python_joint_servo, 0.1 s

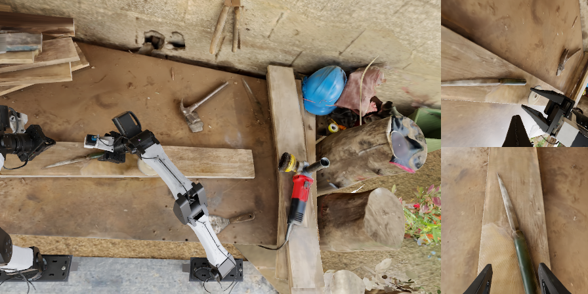R joints 42 147 141 -54 -32 -45, 386 159 108, -4 67 -74, 100 9 3, 51. L joints 13 93 81 -57 34 -33, 373 300 188, 41 -48 -78, 49 -60 63, 0. Camera 14 11 1147, 38 -25 -89, 1 -96 28
right.servo_j([0.739, 2.564, 2.461, -0.949, -0.550, -0.792])
right.gripper.move(0.051)
left.servo_j([0.235, 1.620, 1.406, -1.002, 0.600, -0.570])
left.gripper.move(0.000)

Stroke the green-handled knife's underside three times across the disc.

right.servo_j([0.730, 2.580, 2.484, -0.897, -0.563, -0.807])
right.gripper.move(0.052)
left.servo_j([0.228, 1.629, 1.400, -1.000, 0.618, -0.574])
